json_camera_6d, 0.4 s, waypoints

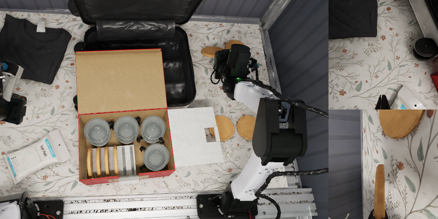R 203 -201 974, -9 -57 82, 1 82 57, 7. L -394 -23 716, 3 -21 98, 97 24 3, 0. Camera 886, 12 -35 -93
{"right": {"position": [0.203, -0.201, 0.974], "rotation": [0.996, -0.058, 0.074, 0.006, 0.822, 0.570], "gripper": 0.007}, "left": {"position": [-0.394, -0.023, 0.716], "rotation": [0.244, -0.947, -0.210, 0.969, 0.244, 0.026], "gripper": 0.000}}

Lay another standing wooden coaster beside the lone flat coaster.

{"right": {"position": [0.209, -0.238, 0.997], "rotation": [0.991, 0.006, 0.130, -0.092, 0.742, 0.664], "gripper": 0.000}, "left": {"position": [-0.394, -0.023, 0.717], "rotation": [0.245, -0.946, -0.212, 0.969, 0.244, 0.027], "gripper": 0.000}}
